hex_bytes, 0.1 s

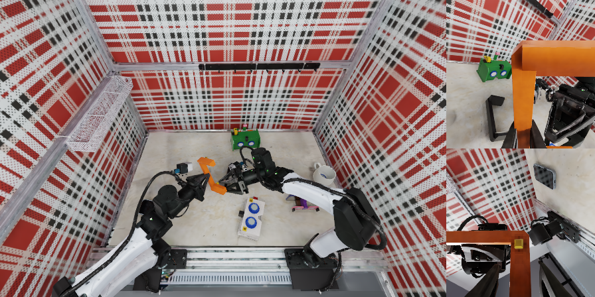R 0 657 344, -94 27 -19, 32 89 -32, 39. L -69 617 366, 61 9 79, 74 -44 -52, 14. Camera 885, 0 77 63, 100 0 0

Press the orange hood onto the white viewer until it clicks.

8288836F27388C37A998975F7C07B38A773B7FCFF0
